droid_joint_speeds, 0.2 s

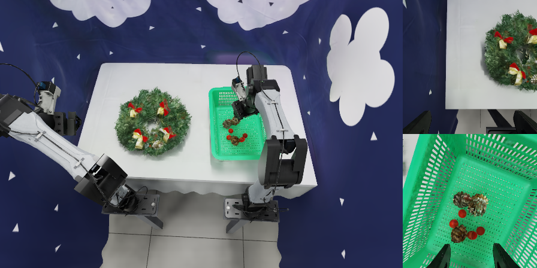R joints 5 91 77 -60 -7 -21, 342 -181 158, 27 15 -95, 44 -90 -2, 48. L joints 61 77 95 -92 29 57, 186 397 307, 55 -1 -83, -1 -100 1, 92. Camera -171 -43 953, 46 2 -89, 4 -100 1

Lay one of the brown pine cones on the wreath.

[-0.11, 0.01, -0.48, 0.65, -0.08, 0.01, 0.41, 0.00, 0.00, 0.00, 0.00, 0.00, 0.00, 0.00]
